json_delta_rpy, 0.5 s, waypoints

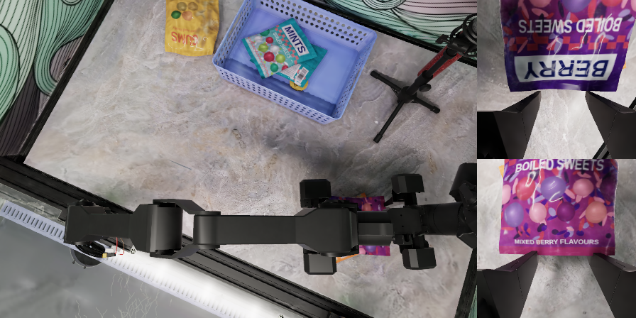R 271 -311 60, -14 24 -96, 90 43 -2, 61. L 197 -160 55, 5 -11 -99, -91 -41 0, 59. Camera 148 -1 761, 17 8 -98, 40 -92 0

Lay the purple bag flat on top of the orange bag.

{"right": {"position": {"x": -5.5, "y": -12.1, "z": -12.0}, "rotation": {"roll": 0.5, "pitch": 0.5, "yaw": 0.0}, "grip": 0.72}, "left": {"position": {"x": -10.9, "y": 0.4, "z": -9.9}, "rotation": {"roll": -1.5, "pitch": 0.1, "yaw": 0.2}, "grip": 0.69}}
